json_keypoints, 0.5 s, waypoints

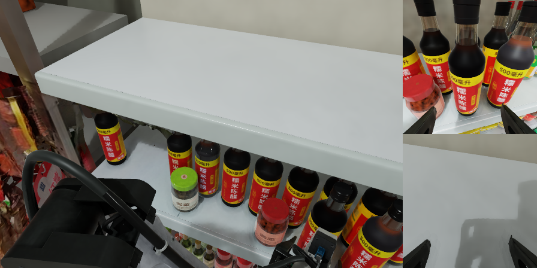R 274 -275 419, 85 -1 -52, 0 -100 1, 92. L 143 -127 147, 87 -45 -21, -46 -89 1, 75. Camera -132 39 638, 76 12 -64, 16 -99 0
{"right": {"points": [171.4, -274.3, 481.9, 273.7, -219.2, 418.5, 273.8, -331.0, 420.0]}, "left": {"points": [39.0, -72.4, 171.3, 121.3, -168.8, 147.2, 165.0, -84.3, 146.1]}}

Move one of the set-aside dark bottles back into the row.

{"right": {"points": [171.3, -274.3, 481.9, 273.7, -219.3, 418.4, 273.8, -331.1, 420.2]}, "left": {"points": [115.6, -109.1, 155.7, 199.8, -202.8, 128.4, 241.6, -118.5, 130.1]}}
